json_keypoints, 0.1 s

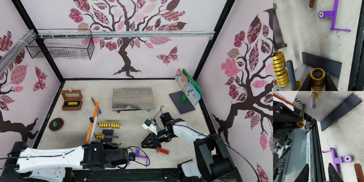R 141 -100 117, -26 90 -36, 65 -12 -75, 35. L 101 52 147, 47 -14 -87, -88 7 -48, 23. Camera -124 -51 889, 64 -2 -77, -2 -100 0
{"right": {"points": [172.4, -207.1, 160.3, 123.7, -96.5, 137.1, 159.3, -102.9, 96.3]}, "left": {"points": [45.6, 68.9, 251.9, 82.5, 53.9, 136.6, 120.5, 51.0, 157.3]}}

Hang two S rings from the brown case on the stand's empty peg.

{"right": {"points": [172.3, -207.8, 162.1, 122.6, -99.6, 131.0, 158.7, -107.8, 91.7]}, "left": {"points": [45.5, 69.0, 251.8, 84.4, 53.8, 137.7, 117.9, 51.3, 155.9]}}
